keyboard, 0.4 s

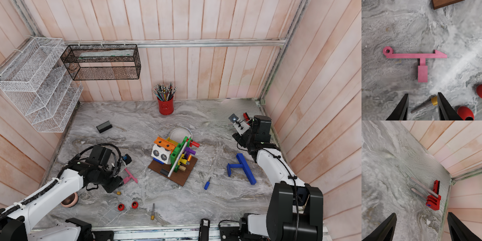R 275 700 523, -4 57 82, 72 -55 41, 68. L -272 803 323, 24 94 25, 71 1 -71, 38. Camera 858, 0 77 63, 100 1 0

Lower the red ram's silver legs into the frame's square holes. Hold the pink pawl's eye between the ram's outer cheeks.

R> d53 f15 w35 k11 e18 j16
